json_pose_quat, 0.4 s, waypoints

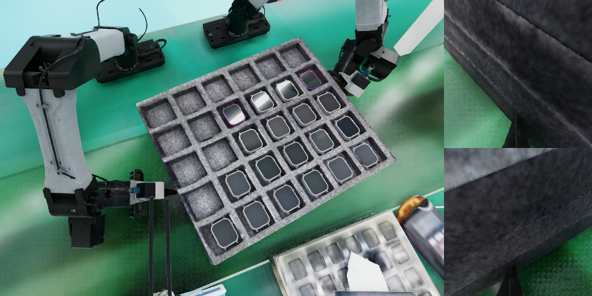R 407 -180 27, 24 90 -37, 92 -33 -20, 0. L 348 270 31, 56 -72 -40, -66 -69 31, 0. Camera 588 -158 690, -34 18 -92, 39 92 4
{"right": {"position": [0.407, -0.180, 0.027], "rotation": [0.389, -0.708, -0.430, -0.402], "gripper": 0.000}, "left": {"position": [0.348, 0.270, 0.031], "rotation": [0.319, 0.805, -0.233, 0.443], "gripper": 0.000}}

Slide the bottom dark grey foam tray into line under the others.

{"right": {"position": [0.395, -0.171, 0.063], "rotation": [0.455, -0.704, -0.350, -0.419]}, "left": {"position": [0.342, 0.204, 0.060], "rotation": [0.406, 0.762, -0.232, 0.447]}}
